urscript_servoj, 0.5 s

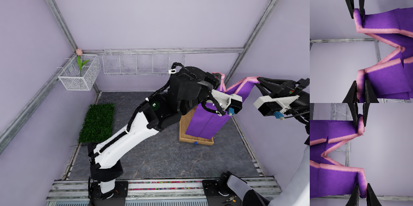R joints -35 63 104 -48 -67 -95, 242 -286 537, 85 52 -4, 5 -1 100, 13. L joints -65 110 139 -29 -14 93, 270 -159 533, 64 -77 0, 2 2 -100, 11. Camera -51 57 790, 64 -1 -77, -2 -100 0
servoj([-0.6131, 1.0960, 1.8185, -0.8426, -1.1661, -1.6632]) # right
rq_move(220) # right
servoj([-1.1290, 1.9126, 2.4227, -0.5025, -0.2447, 1.6165]) # left
rq_move(223) # left

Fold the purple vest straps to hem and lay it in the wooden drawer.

rq_move(255) # right
servoj([-1.1290, 1.9126, 2.4239, -0.5025, -0.2447, 1.6162]) # left
rq_move(255) # left
